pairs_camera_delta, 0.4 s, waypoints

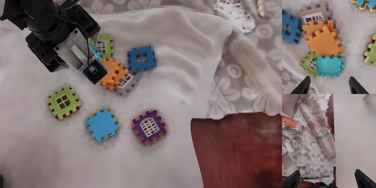R 439 -279 495, 0 -10 99, 99 -14 -2, 95. L -116 -80 755, 24 27 93, -74 67 0, 67. Camera 711, -9 -35 -93

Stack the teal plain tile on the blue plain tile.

R: position x=+0 y=+0 z=+0 grip=+1 | L: position x=+9 y=+9 z=+20 rotation rx=-1.1 ry=-0.3 rz=-0.5 grip=+1
